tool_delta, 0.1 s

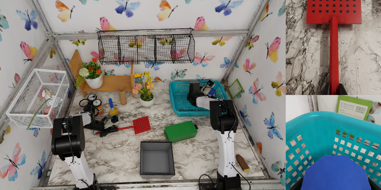R 445 823 709, 81 33 48, 52 -1 -86, 72. L -172 855 460, 72 67 16, 18 4 -98, 12. Camera 886, -1 76 65, 100 1 0

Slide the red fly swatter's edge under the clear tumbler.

R500500500500500500499 L492508511497504496488
